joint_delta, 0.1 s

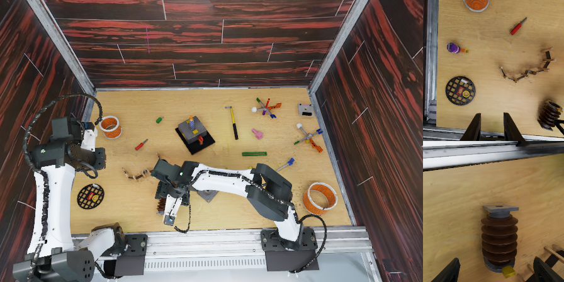R joints 67 116 87 -42 -13 -103, 144 129 70, -8 38 -92, 16 92 36, 76. L joints 11 65 71 -75 2 6, 232 343 229, 37 4 -93, 8 -100 -1, 27. Camera -108 -8 936, 50 -3 -86, -3 -100 1

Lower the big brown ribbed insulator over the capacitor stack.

R505509499515499506501 L500500500500500500501
